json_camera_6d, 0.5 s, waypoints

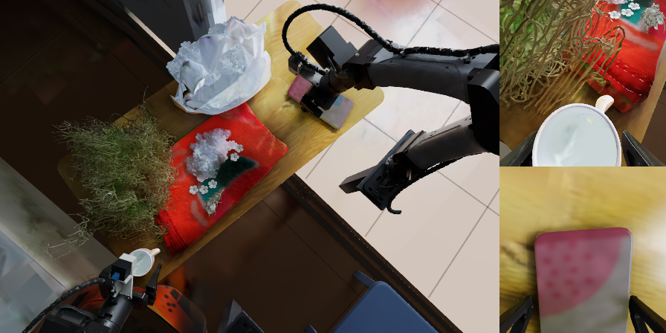R 171 -188 820, -19 3 98, 59 -80 14, 93. L -253 228 734, 22 -62 75, 96 28 -6, 78. Camera 795, 0 -16 -99
{"right": {"position": [0.171, -0.188, 0.820], "rotation": [-0.786, -0.602, -0.140, 0.587, -0.798, 0.137], "gripper": 0.093}, "left": {"position": [-0.253, 0.228, 0.734], "rotation": [0.174, -0.736, -0.654, 0.959, 0.277, -0.057], "gripper": 0.078}}

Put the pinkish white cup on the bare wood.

{"right": {"position": [0.172, -0.190, 0.820], "rotation": [-0.782, -0.607, -0.143, 0.592, -0.795, 0.135], "gripper": 0.093}, "left": {"position": [-0.255, 0.226, 0.735], "rotation": [0.179, -0.739, -0.649, 0.960, 0.274, -0.048], "gripper": 0.056}}
